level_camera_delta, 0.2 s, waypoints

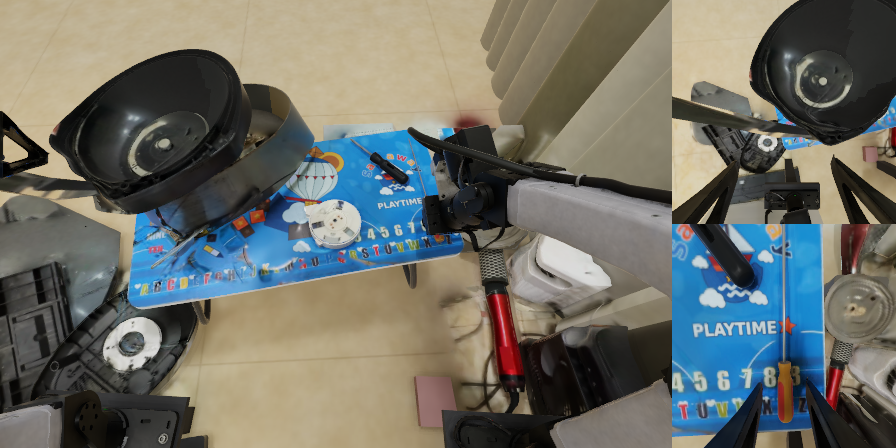R 191 560 304, -5 93 35, 99 0 12, 41. L -372 283 233, 3 88 48, 100 -1 -3, 92. Camera 587, 0 88 47, 100 0 0

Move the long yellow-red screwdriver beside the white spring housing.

R501509499500500500499 L500500500
